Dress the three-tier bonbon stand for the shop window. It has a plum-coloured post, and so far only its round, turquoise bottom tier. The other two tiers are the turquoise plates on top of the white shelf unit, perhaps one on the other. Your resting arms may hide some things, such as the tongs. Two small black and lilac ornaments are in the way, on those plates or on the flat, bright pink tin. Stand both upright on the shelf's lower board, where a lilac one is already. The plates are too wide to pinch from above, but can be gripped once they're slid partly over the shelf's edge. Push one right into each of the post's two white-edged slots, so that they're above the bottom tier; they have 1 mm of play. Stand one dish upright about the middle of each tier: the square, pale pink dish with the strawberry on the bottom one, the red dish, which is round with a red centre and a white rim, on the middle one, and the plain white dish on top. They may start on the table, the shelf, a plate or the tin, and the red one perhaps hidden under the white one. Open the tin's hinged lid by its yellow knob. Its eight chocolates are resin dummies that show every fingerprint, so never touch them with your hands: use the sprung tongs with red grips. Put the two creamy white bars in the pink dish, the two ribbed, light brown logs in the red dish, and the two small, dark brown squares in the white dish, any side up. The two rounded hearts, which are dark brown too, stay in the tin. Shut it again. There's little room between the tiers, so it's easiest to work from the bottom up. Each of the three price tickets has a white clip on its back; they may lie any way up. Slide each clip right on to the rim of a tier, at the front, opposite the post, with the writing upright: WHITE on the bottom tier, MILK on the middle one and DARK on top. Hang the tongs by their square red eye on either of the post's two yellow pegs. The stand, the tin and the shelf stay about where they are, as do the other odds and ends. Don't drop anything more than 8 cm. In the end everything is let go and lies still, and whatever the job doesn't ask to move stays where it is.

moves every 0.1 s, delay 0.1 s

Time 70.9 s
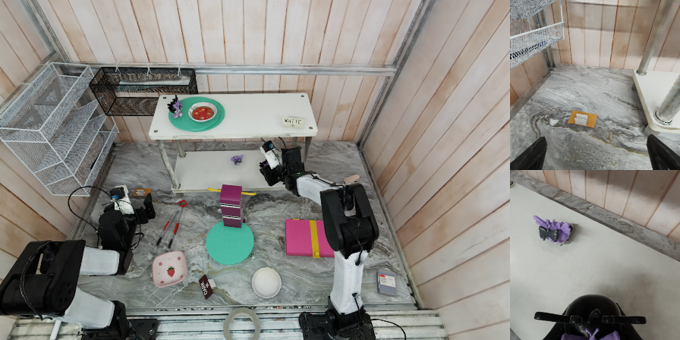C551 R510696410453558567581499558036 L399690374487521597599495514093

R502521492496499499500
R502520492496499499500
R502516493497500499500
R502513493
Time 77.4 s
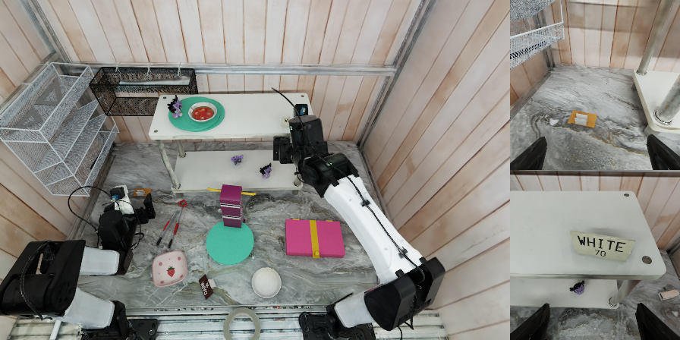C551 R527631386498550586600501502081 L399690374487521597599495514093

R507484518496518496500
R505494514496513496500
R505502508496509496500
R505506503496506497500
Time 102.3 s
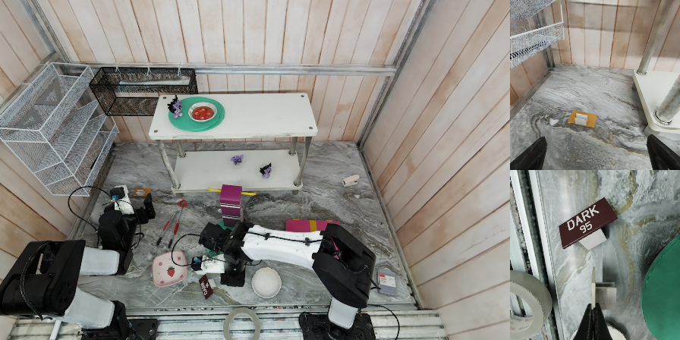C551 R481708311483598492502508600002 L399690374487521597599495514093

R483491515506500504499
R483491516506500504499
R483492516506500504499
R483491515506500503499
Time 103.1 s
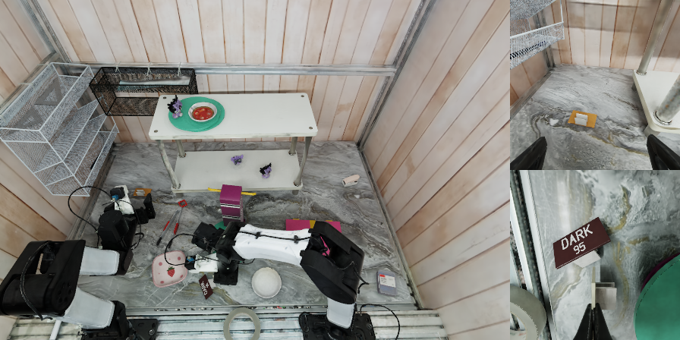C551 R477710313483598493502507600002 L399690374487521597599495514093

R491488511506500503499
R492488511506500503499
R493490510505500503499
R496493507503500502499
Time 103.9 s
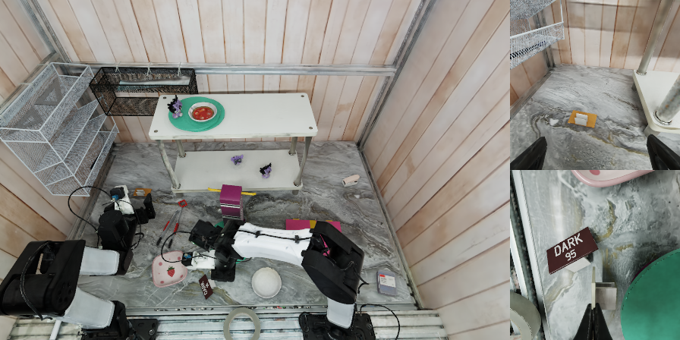C551 R475707315481598498502502600002 L399690374487521597599495514093

R501498500
hold
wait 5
R500497500
R500496500
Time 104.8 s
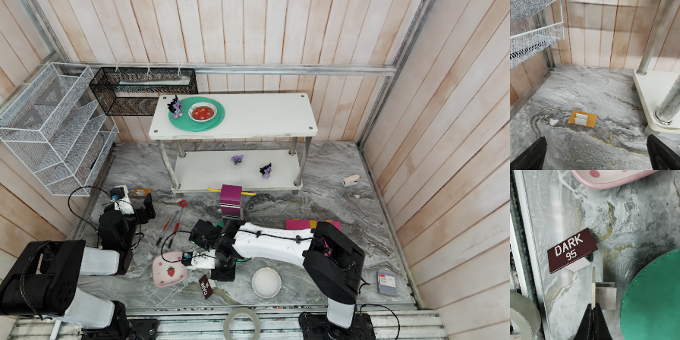C551 R475707315480598498502502600002 L399690374487521597599495514093

R500496500
R500497500
R500498499
hold
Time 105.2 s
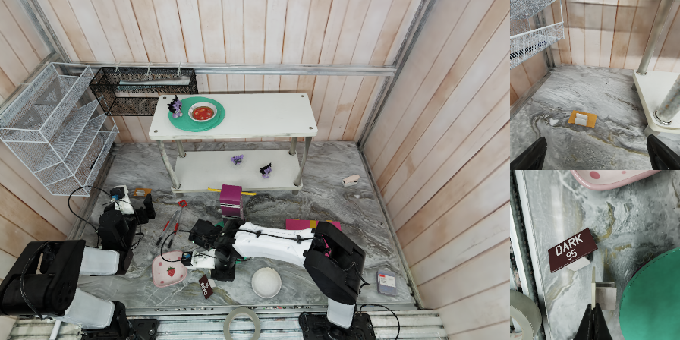C551 R475706315480598498501502600002 L399690374487521597599495514093

hold
hold
hold
hold
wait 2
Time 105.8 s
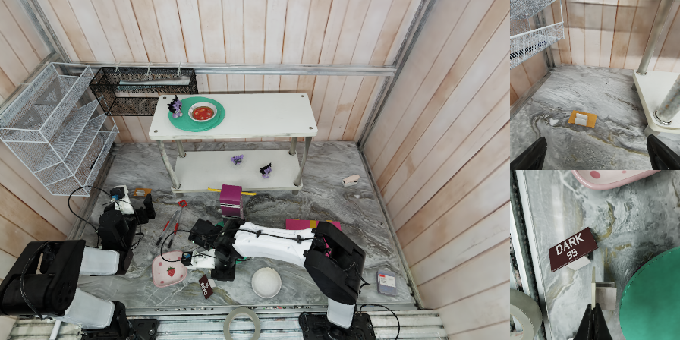C551 R475706316480598498502502600002 L399690374487521597599495514093

hold
R501500502
R502500504500501500499
R503500506500502500499
R503500508500503500499
R504500508
R504500508500503500499
R504500508
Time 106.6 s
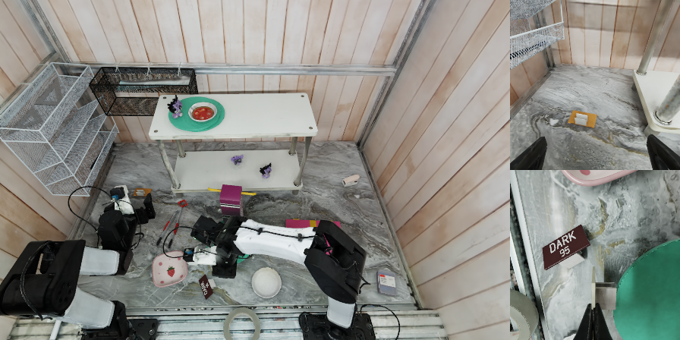C551 R476706318480598499504502600002 L399690374487521597599495514093

R504500508500503500499
R505500510500503500499
R505500512501504500499
R505500512502503500499
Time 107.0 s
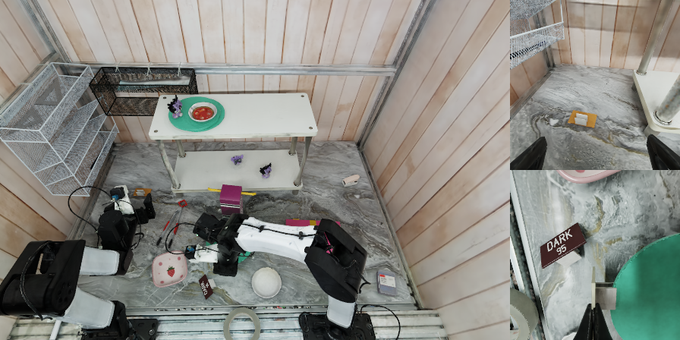C551 R477706319480598496506505600002 L399690374487521597599495514093

R500500500500500500499
R500500500
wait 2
R498500497
R497500494500498500499
R497500494
R496500492500497500499
R495500490500497500499
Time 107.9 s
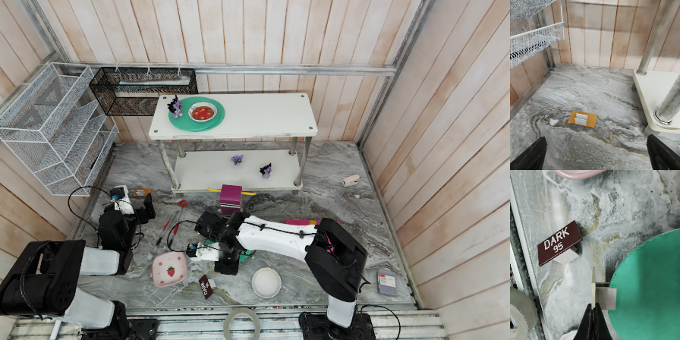C551 R477706319480598496506505600002 L399690374487521597599495514093

R496500490500497500499
R496499492
R497497494500498500499
R498497496
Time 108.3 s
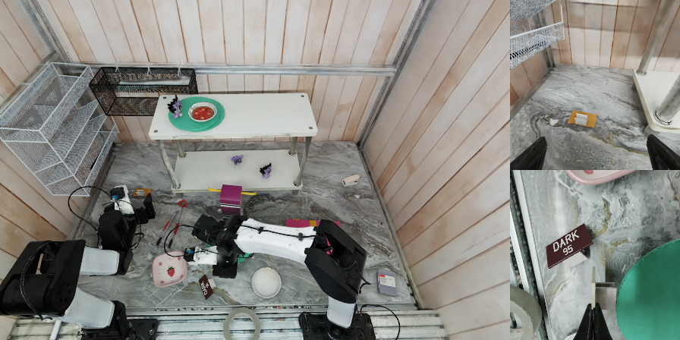C551 R476705317480598496504505600002 L399690374487521597599495514093

R499498497
R500500497
R500501497
R500501497
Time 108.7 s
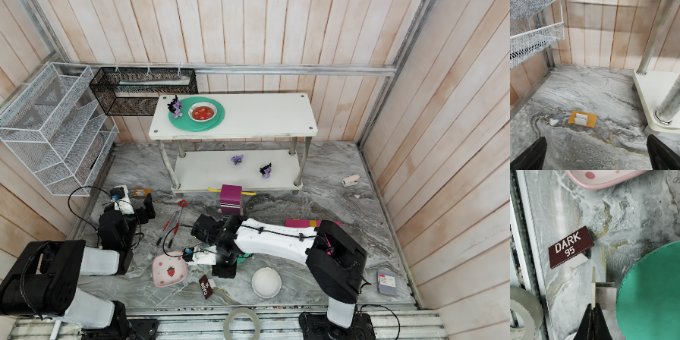C551 R475705316479598496503505600002 L399690374487521597599495514093

R500501498
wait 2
R499502500503501500499
R497503501505503501499
R497503501505503501499
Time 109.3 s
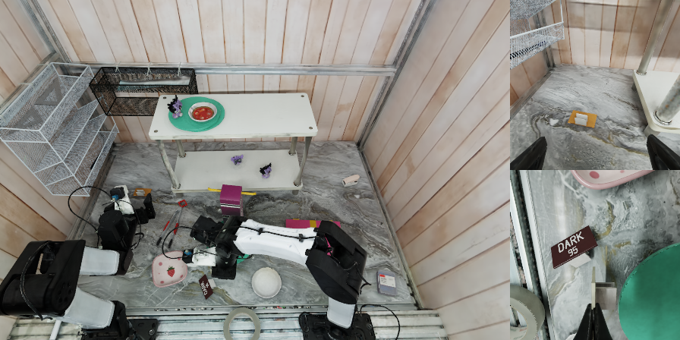C551 R475704315480598497502504600002 L399690374487521597599495514093

R499504503504503501499
R501505504502503500499
R502505504501503499499
R502505503501503499499
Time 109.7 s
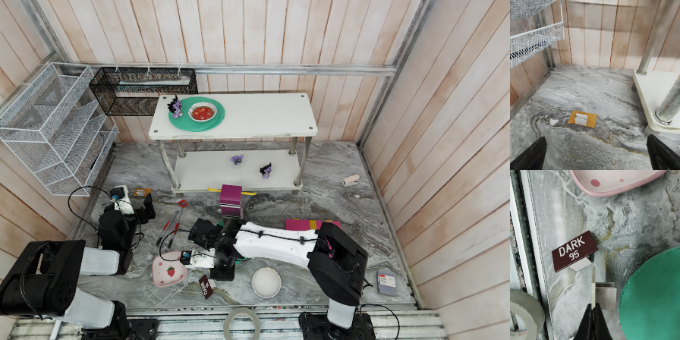C551 R474704315478598499502502600002 L399690374487521597599495514093

R502505503501503499499
R502505503
R502504502
R501503501
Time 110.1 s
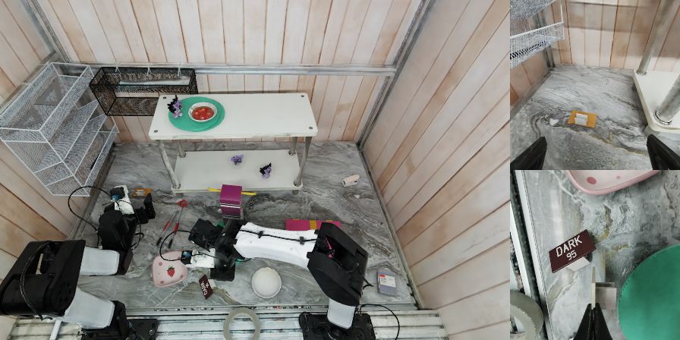C551 R474705316479598500504501600002 L399690374487521597599495514093

R501502501
R501502500
hold
hold
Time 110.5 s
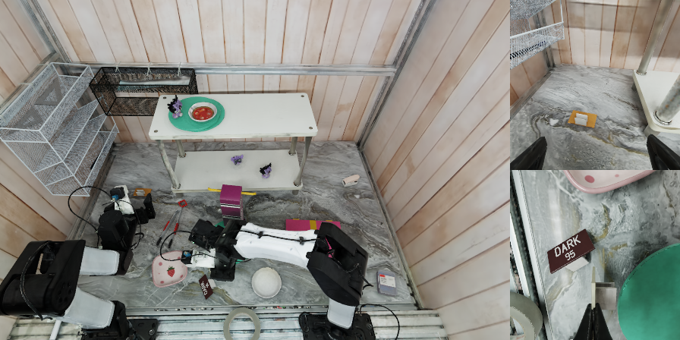C551 R475705316479598501505500600002 L399690374487521597599495514093

hold
R501500502
R502500505500502500499
R502500506
R503500507500502500499
R503500508500503500499
R503500508
R504500509500503500499
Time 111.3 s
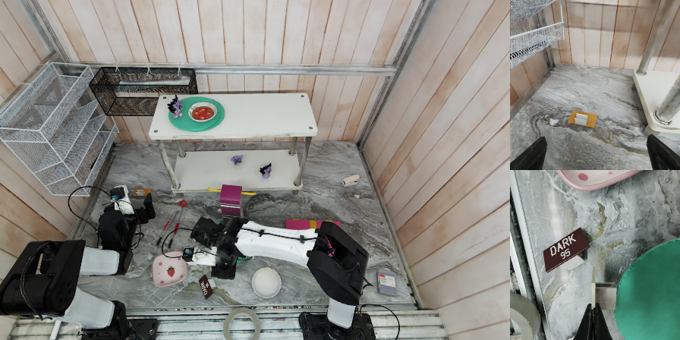C551 R475705317479598500507501600002 L399690374487521597599495514093

R505500511501503500499
R506500514501504499499
R507500516502505499499
R500500500500500500499
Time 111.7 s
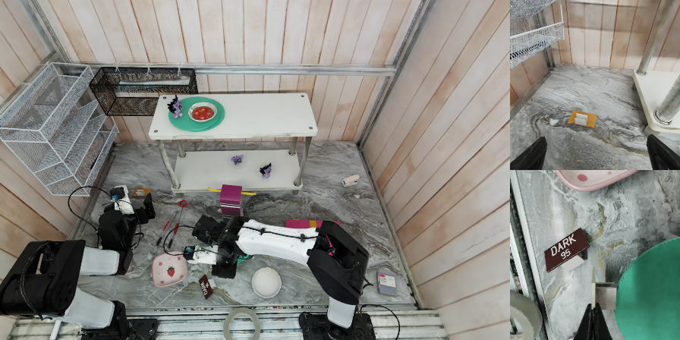C551 R475705317477597498508504600002 L399690374487521597599495514093

R500500500500500500499
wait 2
R499500499
R498500496501498500499
R497499495
R496498494500497500499
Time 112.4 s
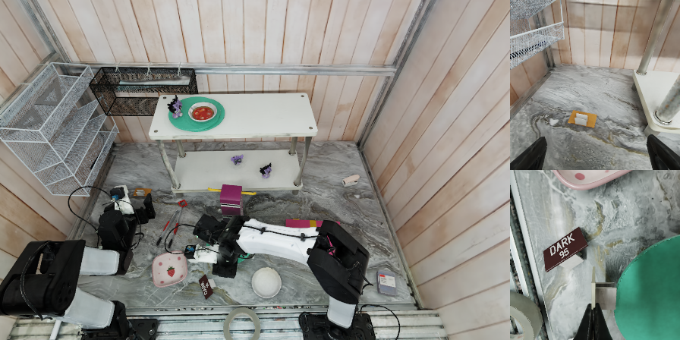C551 R476705317478597498508504600002 L399690374487521597599495514093

R497498494
R497498496
R498498497
R498498497
R498498497
R498498497
R498498497
R498498498
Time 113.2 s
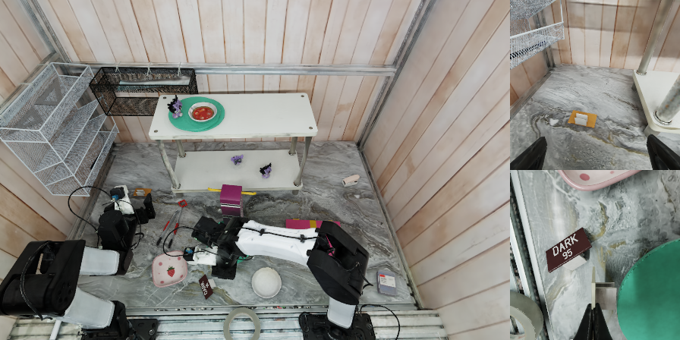C551 R475705316478598498507504600002 L399690374487521597599495514093

R499498499
R499498500
R499498500
R499499500
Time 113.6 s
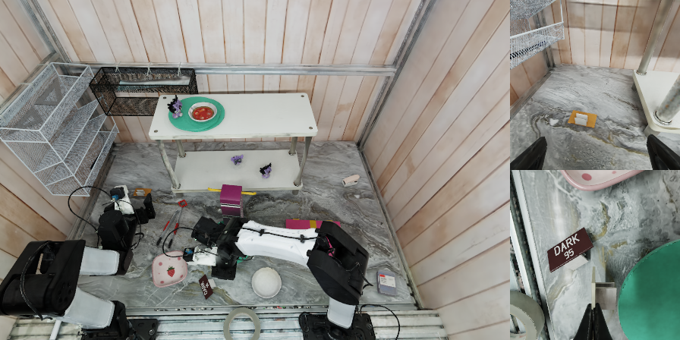C551 R475705316478598498507504600002 L399690374487521597599495514093

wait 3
R501500502501500500499
R502500505
R503500507501502500499
R504500509501503500499
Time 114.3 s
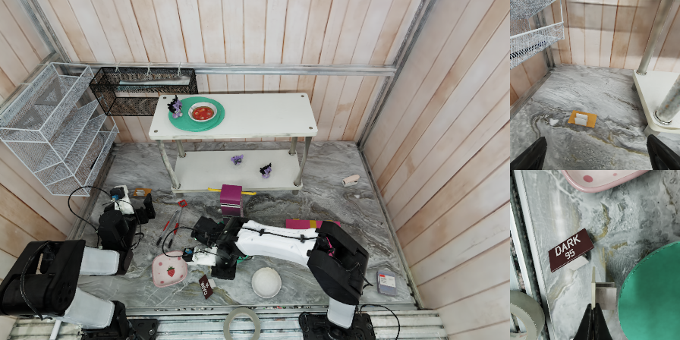C551 R475705316478597498506504600002 L399690374487521597599495514093

R504500510501504500499
R505500511501504500499
R505500511501504500499
R505500512501504500499
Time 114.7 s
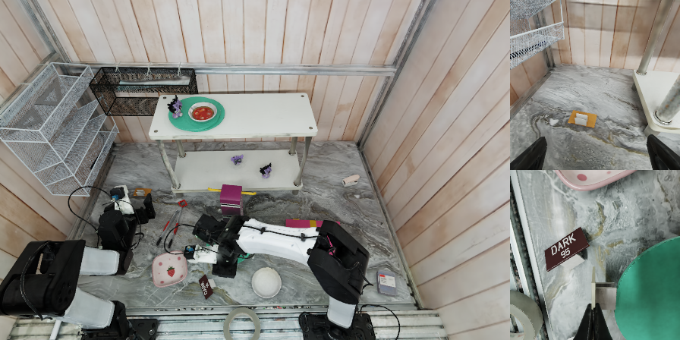C551 R475705317477597497508505600002 L399690374487521597599495514093

R507500514502505499499
R508500516502505499499
R507500516503505499499
R508500518504506498499
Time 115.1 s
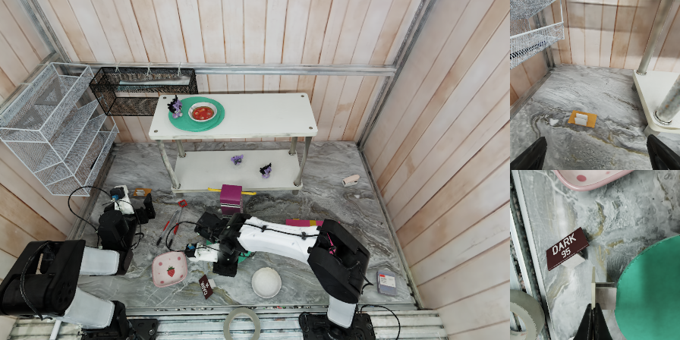C551 R476705318476597494509508599002 L399690374487521597599495514093

R509500521505506498499
R509500521505506498499
R500500500500500500499
R500500500500500500499
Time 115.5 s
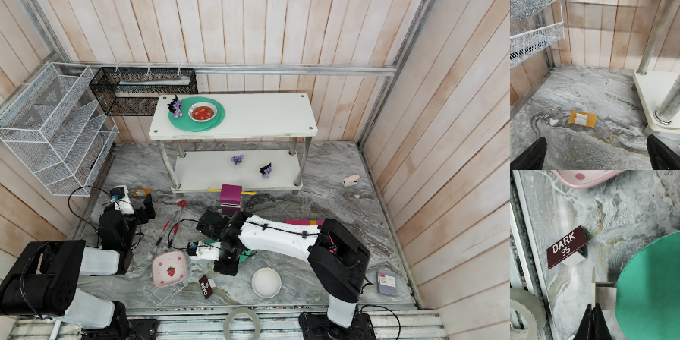C551 R476705318476597493510510599002 L399690374487521597599495514093

hold
R501500503
R500500501
R499500498501499500499
R498500497
R497501495501498500499
R498500496
R499500498
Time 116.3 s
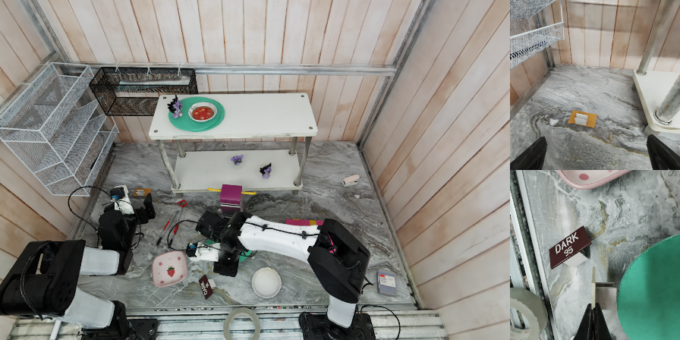C551 R476705317476597492509510599002 L399690374487521597599495514093

hold
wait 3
R499501502505498499499
R499502504508497498499
R499502503509497498499
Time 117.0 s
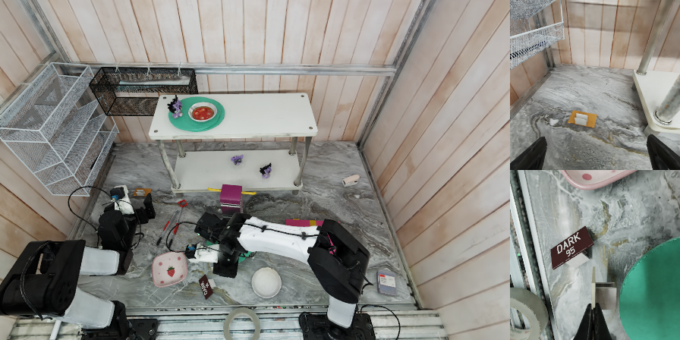C551 R476705316477597494507508599002 L399690374487521597599495514093

R499502503508497498499
R500502503506498499499
R501502503504499499499
R501502503
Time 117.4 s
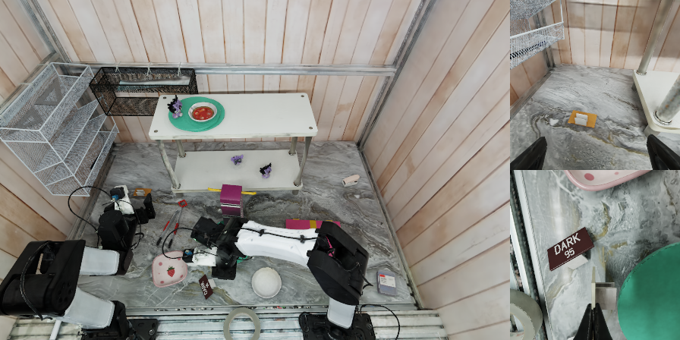C551 R475705316479598499504502600002 L399690374487521597599495514093

R501502502
R501502501
hold
R501502500
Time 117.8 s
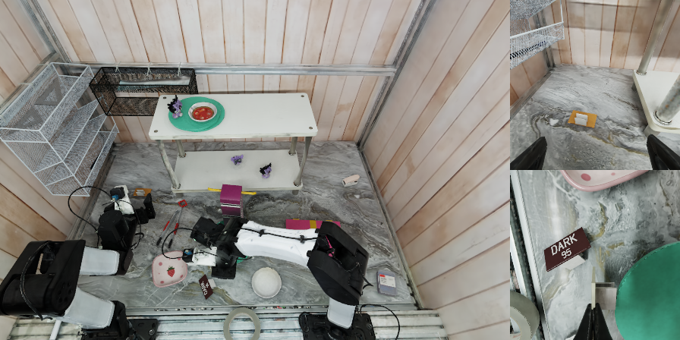C551 R475705317479598501504500600002 L399690374487521597599495514093

R502502499
R502501499
hold
hold
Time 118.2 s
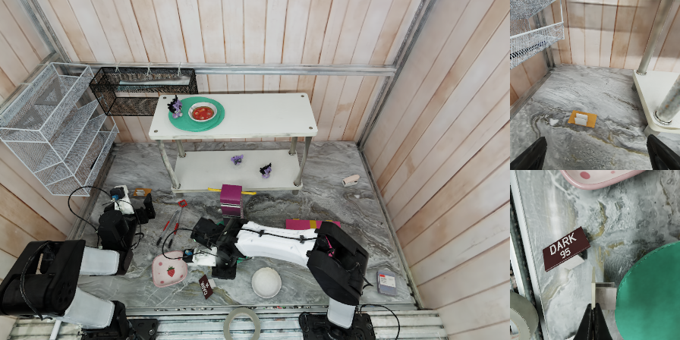C551 R475705317479598501504500600002 L399690374487521597599495514093

hold
R499500498500499500499
R498501496501498500499
R498503496
R499506498
R499504500
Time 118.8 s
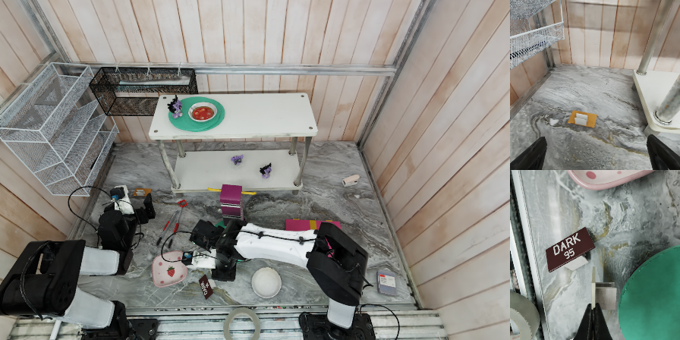C551 R475706316479598501502500600002 L399690374487521597599495514093

R499502502
R499501502
hold
hold
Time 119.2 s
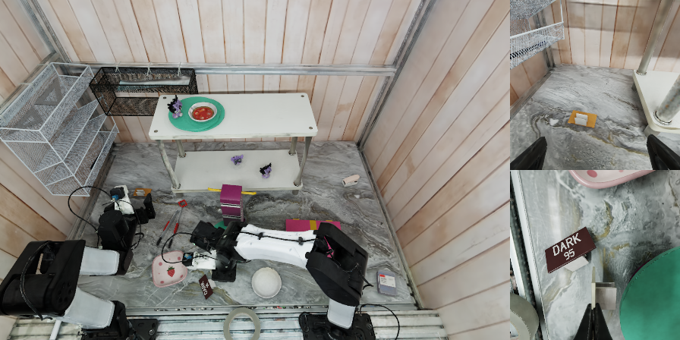C551 R475707316479598501502499600002 L399690374487521597599495514093

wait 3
R501500503
R503500505501502500499
R504500507
R505500508500503500499
R504499510500504500499
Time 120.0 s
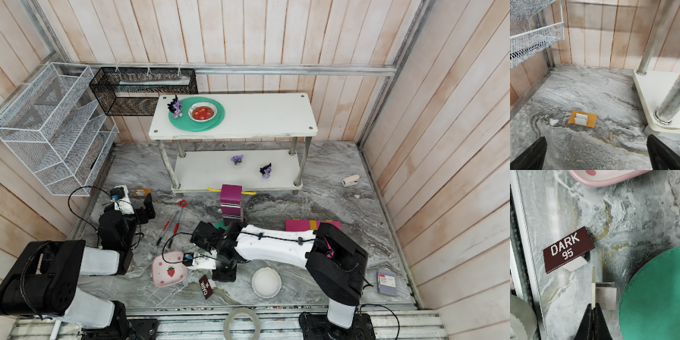C551 R475707317479598502503499600002 L399690374487521597599495514093

R504498511500504500499
R504498510500504500499
R505498512500504500499
R506498515501505500499
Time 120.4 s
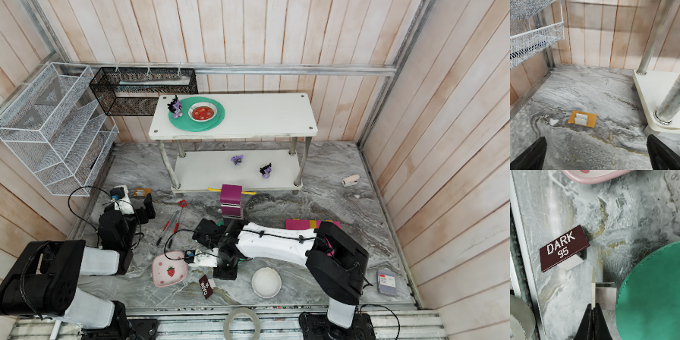C551 R476707317478598500504501600002 L399690374487521597599495514093

R508499517502506499499
R500500500500500500499
R500500500500500500499
hold
